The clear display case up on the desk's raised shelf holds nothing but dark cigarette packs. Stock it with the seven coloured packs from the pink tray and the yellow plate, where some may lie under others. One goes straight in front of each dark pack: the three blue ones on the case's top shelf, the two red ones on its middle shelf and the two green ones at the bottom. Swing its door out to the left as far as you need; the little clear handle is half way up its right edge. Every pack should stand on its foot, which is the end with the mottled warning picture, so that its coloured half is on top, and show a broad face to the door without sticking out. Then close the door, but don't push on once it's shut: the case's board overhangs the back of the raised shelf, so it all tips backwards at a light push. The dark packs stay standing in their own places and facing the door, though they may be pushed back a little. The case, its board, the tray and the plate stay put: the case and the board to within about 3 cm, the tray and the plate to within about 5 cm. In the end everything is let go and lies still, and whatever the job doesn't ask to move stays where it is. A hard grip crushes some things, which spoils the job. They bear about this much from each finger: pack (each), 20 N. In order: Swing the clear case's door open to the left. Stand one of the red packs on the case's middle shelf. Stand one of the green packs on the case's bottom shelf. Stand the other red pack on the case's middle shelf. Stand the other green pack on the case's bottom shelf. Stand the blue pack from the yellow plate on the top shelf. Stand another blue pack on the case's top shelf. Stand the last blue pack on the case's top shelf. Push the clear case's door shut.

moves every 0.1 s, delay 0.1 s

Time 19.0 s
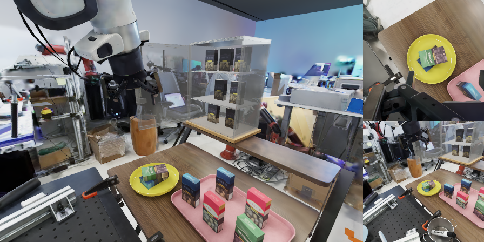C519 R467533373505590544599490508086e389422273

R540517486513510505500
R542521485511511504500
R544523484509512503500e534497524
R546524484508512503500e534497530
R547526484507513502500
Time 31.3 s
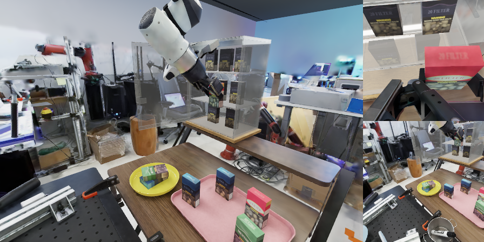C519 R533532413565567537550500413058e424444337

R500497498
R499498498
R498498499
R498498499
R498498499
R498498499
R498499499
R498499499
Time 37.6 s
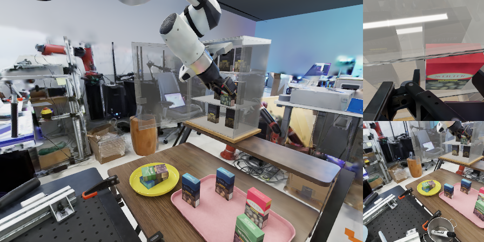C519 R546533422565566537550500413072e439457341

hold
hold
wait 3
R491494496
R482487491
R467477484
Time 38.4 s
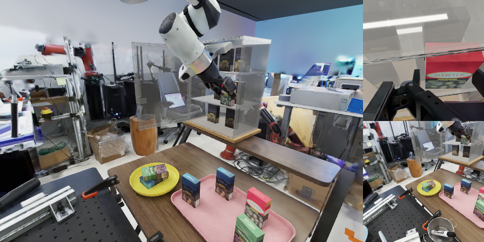C519 R546533421565566537550500413072e438457341

R455468478
R457479468499499501500
R463493459499499502500
R472509453498499503500
R483523453498500503514
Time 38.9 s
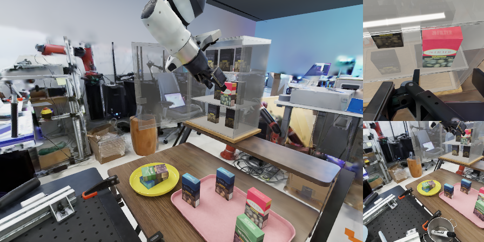C519 R534525412565567536548499412072e426444336

R490530457497500503514
R494533462497500502512
R496525474
R498523476498499501500
R499522476
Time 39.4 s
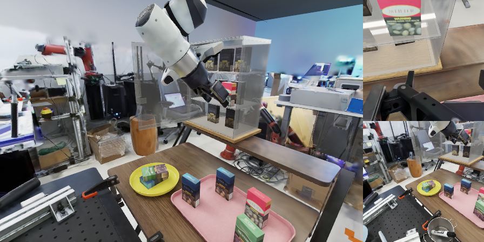C519 R532537396564570532546499411086e422439332

R501524472498498501500
R502518477
R501518475
R501517473499498501500
R501520468
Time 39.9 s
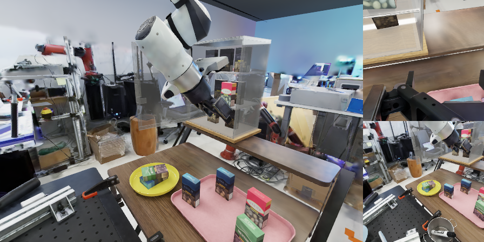C519 R532546386562572531546498411086e422439331

R501514475e497497497
R501513473499497500500
R499513472499497500500
R497516469499497501500
R497511475499497500500
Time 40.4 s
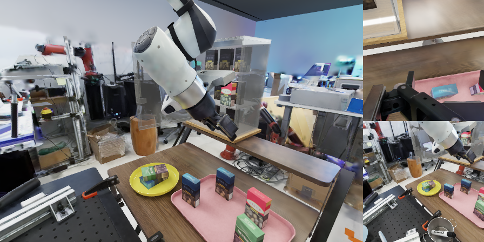C519 R533556372561574530545499411086e423438330

R497511473499497500500
R498510471499496499500
R497512467499496499500
R499508474499496499500
R498508472499496499500
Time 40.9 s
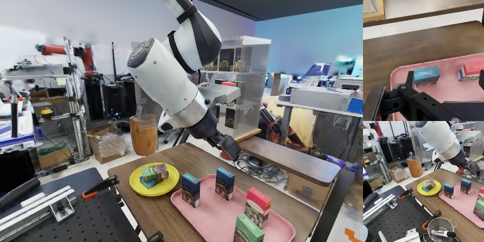C519 R531564358559575530545501410086e423437329

R498508471500496498500
R499510465500496498500
R501507471500497498500
R501507469499497498500
R500507468499497497500
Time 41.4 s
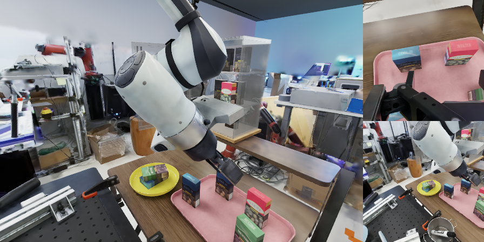C519 R528571346558576531545502411086e425437327

R500509464499497497500
R501506471500498497500
R502508469500498497500
R502510467499498496500
R502511465499498496500
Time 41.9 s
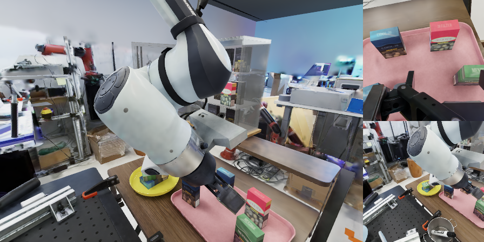C519 R525576333557576532544504410086e427436324

R504510468498498496500
R508513473497499496500
R512515479497499495500
R514516484496499495500
R515517485496499496500
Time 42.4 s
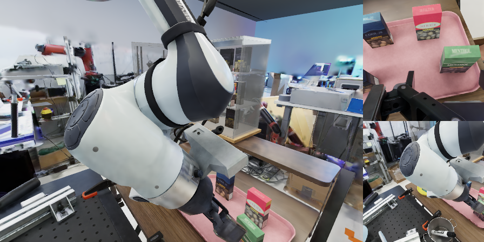C519 R522581323559574533543505410086e430437323

R515515487495499496500
R516513488495499496500
R516511490496499496500
R516510490496499496500
R516509490496499496500
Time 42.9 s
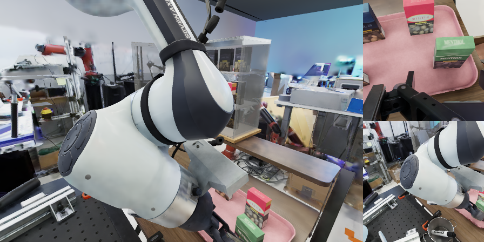C519 R523586320560573532542505410086e433441327

R515509490496499496500
R515507493496499496500
R514506495496499497500
R514504497496498497500
R514503498496498497500
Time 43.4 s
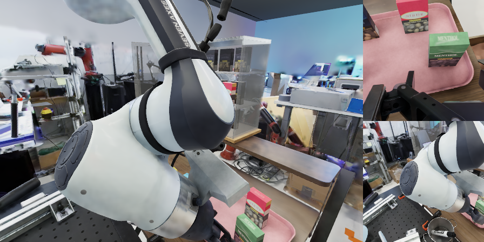C519 R523588317561573531541504409086e434442328

R514502498496498497500
R514502498496498497500
R513502499497498498500
R510502499498499499500
R507502499
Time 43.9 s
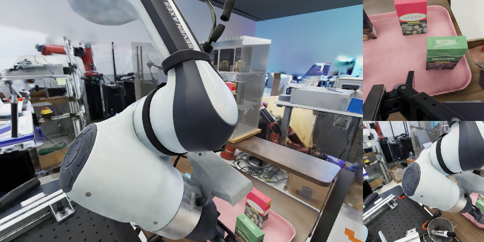C519 R525588317562572531543501410086e435443328

R503502500
hold
hold
R498499500
R498499499
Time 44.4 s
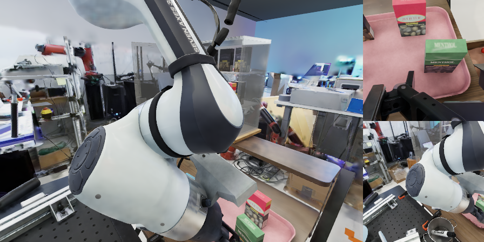C519 R527589317562572530544500410086e436445329

R498499499
R499498500
R499498500
R499498501
R499498501
R499498501
R509508506
R519519510
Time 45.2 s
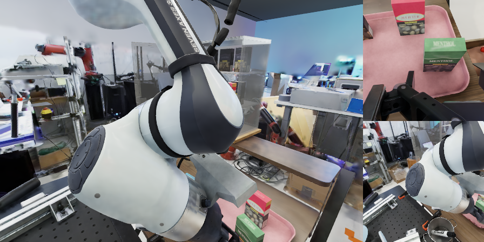C519 R527589317562572530543500410086e437445329

R522522510
R522528507
R520530504
R516527502
R513522502
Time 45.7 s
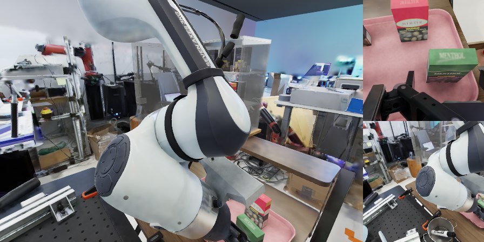C519 R533593321563572530543500410086e440450332

R510516500500500500481
R507512500500500500481
R505509499500500500484
R503507499501500500494
R503507499
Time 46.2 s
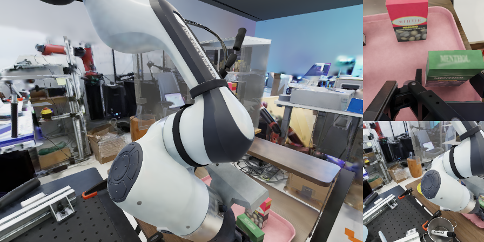C519 R535596321563572529543499410067e442454335

R502507499
R502506499
R502505500
R501503500
hold
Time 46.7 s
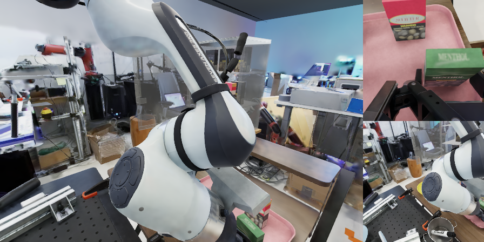C519 R535598321563572529543500410067e443455335

hold
R500499501500499500490
R500498501500500500490
R499498501500500500492
R499499500
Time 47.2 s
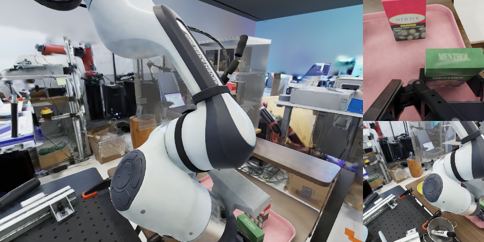C519 R536598321563572530543500410058e443456336

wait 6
R499492500
R499485500
R494465498
R489447496
R488452497
R487464500
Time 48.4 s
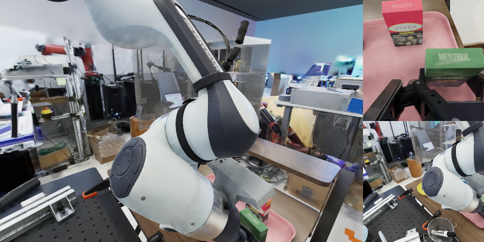C519 R536592320563572529542499409058e441452334

R487480501
R488492500
R490497499499497501500
R493497500
R497497500
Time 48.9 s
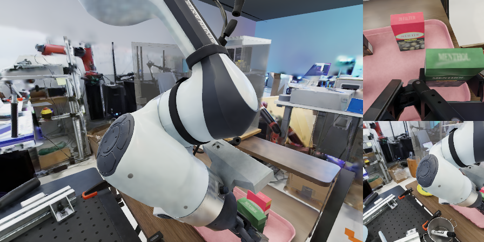C519 R534586320563572530542501409058e437445329

R500496501
R501497500
R501498500
hold
hold
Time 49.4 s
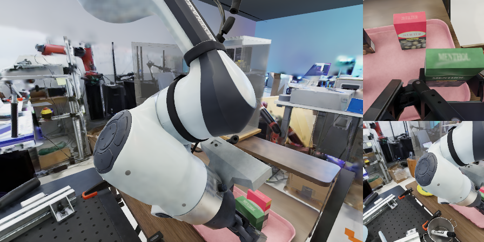C519 R533585320562572530544500410058e436444328

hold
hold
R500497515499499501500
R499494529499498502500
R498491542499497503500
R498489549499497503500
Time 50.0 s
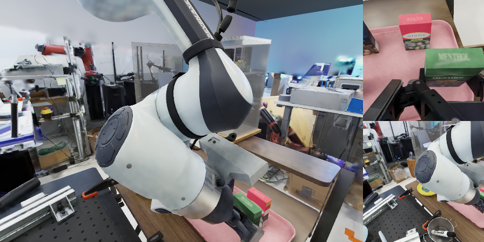C519 R532584324562572531545500411058e435443329

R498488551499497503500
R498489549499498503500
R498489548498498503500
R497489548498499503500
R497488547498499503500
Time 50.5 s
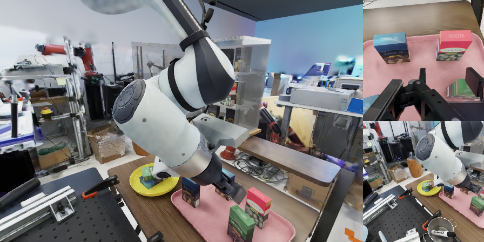C519 R530579342558574533551499414057e429441330

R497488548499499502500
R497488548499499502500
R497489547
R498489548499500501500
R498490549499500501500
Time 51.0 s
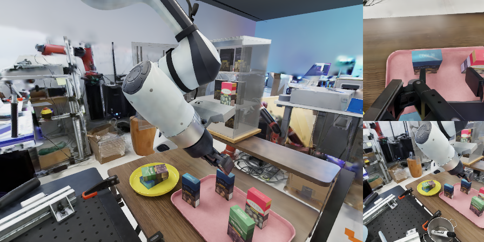C519 R527573359556575534555498416057e425440332

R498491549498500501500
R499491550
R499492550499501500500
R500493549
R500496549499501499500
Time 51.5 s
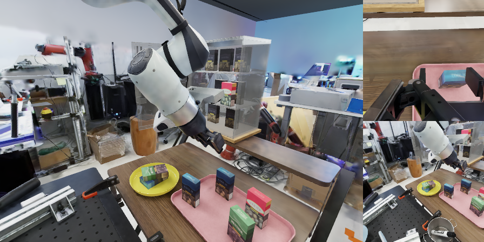C519 R525566377555575535557496418057e422440334

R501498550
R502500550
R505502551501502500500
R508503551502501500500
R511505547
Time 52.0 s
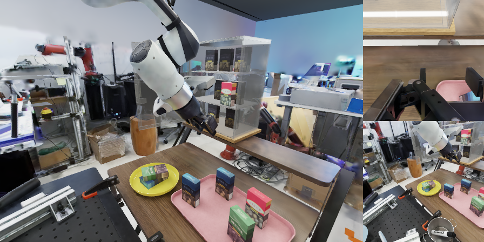C519 R523560394556574538560496420057e420442337

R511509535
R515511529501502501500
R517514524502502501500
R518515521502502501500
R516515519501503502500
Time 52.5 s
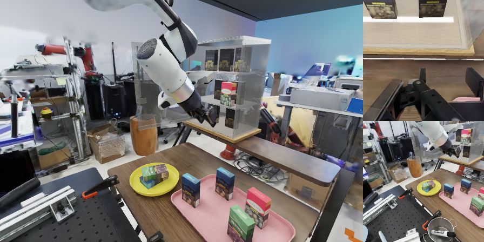C519 R526556406556572541561497421057e423445339

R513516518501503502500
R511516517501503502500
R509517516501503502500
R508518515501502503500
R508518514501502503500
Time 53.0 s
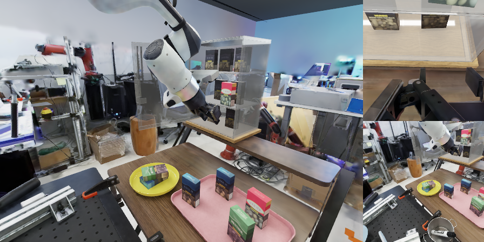C519 R529555410556571542562498422057e426447340

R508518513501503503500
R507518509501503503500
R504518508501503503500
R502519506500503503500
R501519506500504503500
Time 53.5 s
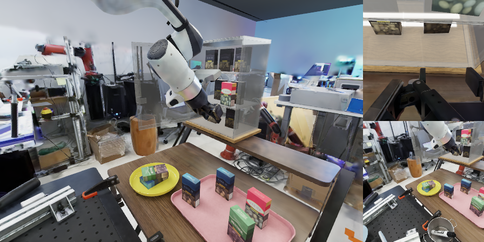C519 R531555413556571544563498422057e429449340

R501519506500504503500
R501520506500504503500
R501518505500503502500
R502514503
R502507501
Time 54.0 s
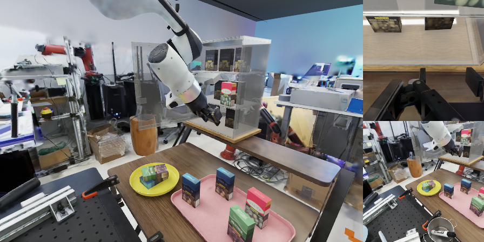C519 R531559414555572542561499421057e430451341

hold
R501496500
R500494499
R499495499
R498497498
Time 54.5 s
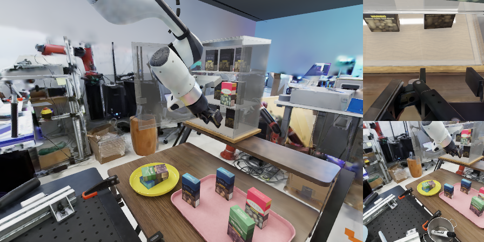C519 R532561414556572541560499420057e431453343

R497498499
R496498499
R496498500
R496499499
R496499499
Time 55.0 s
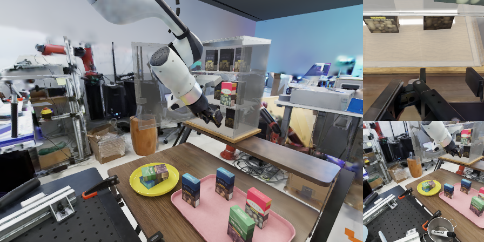C519 R532560415556572541560499420057e430453343

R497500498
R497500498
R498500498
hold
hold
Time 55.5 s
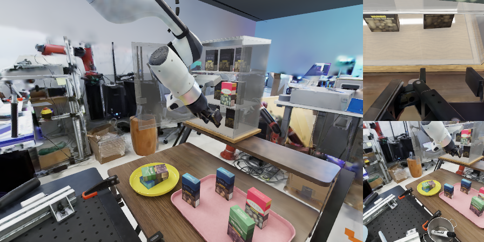C519 R532560414556572541560499420057e430452343

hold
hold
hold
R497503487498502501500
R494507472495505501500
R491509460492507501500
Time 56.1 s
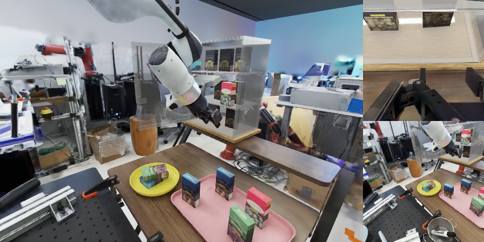C519 R531560413556572541560499420057e430452342

R489509454491507501529
R488509452491507501529
R488509453492507501527
R489510451493506501517
R490510452494505501508
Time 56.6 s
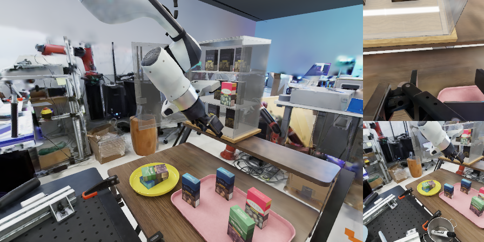C519 R529565396558576528551492415082e425450343

R491510454495504501500
R493510455497502501500
R494510456
R494510457500500501500
R494509457
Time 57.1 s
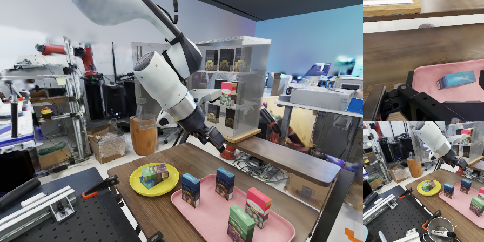C519 R527570377559578520546488412086e421448343

R494508457
R495507459502498501500
R495507459502498501500
R496507459503498501500e501489487
R496506459503498500500
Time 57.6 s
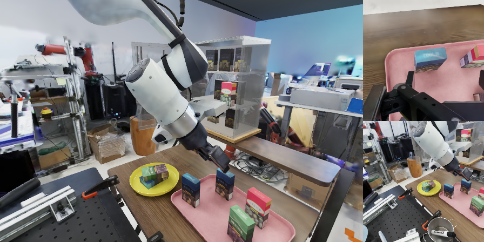C519 R526575359558579521545490411086e420445341

R496506459504498500500
R495506459504497500500
R495505460504497500500
R495505460505498499500
R497505460505498499500
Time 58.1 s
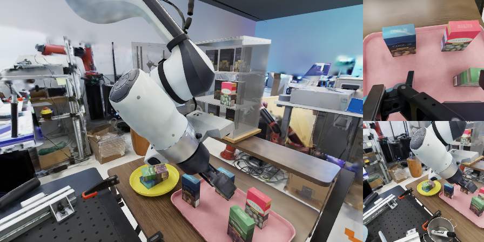C519 R524579343557579524545495411086e421443338

R498505463505499498500
R500502472504499498500
R503505479503499497500
R506506486502500496500
R508508489501500496500
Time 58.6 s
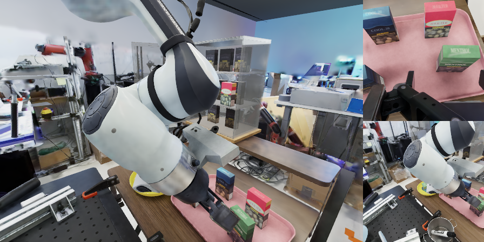C519 R522583329558576529545500410086e425442335

R510510489500500496500
R511511489499500497500
R511511489498500497500
R511512490498500498500
R510512490498500498500
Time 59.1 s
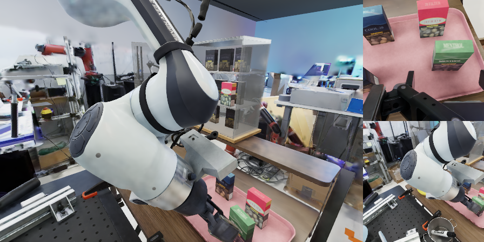C519 R522585326561573530543502410086e426443335

R510512491498500498500
R510511492e507516513
R509509495e506514512
R509508496
R509506497
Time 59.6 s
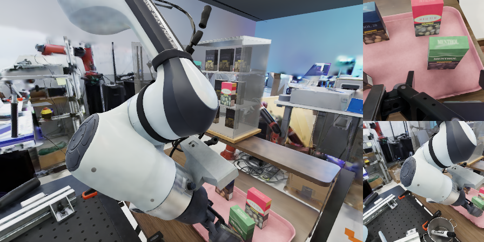C519 R522587324562572530542501409086e427446338

R509504498
R509504498
R509503498
R509503499
R508503499
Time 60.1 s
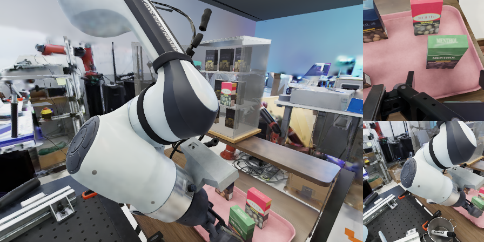C519 R523588324562572530543501410086e428447338

R506502499
R503502499
hold
hold
R498500501
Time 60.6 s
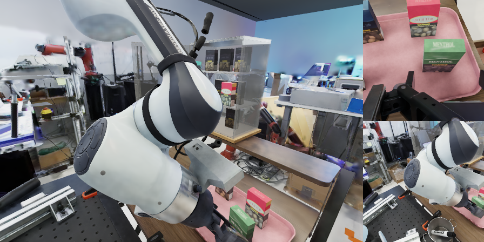C519 R525588323563572529543499410086e428449340

R498500502
R498500502
R498500502
hold
hold
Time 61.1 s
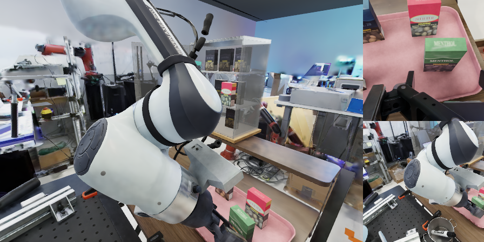C519 R525589323563572529543499410086e429449340

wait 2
R510509504
R520519509
R523522509
R523525506
R521527504
